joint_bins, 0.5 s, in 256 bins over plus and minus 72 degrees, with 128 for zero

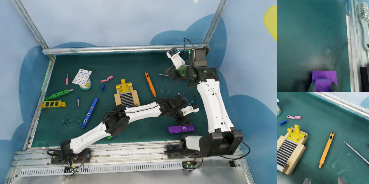R joints 3 71 78 -51 -25 -23, 329 -223 308, 63 44 -64, 57 -82 0, 33. L joints -70 159 140 -28 30 -9, 150 -352 43, -27 -73 -63, -88 -7 46, 18. Camera -196 -40 946, 54 -3 -84, -5 -100 0

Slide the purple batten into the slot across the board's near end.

140 140 133 127 120 111 89 128 121 127 126 128 128 7
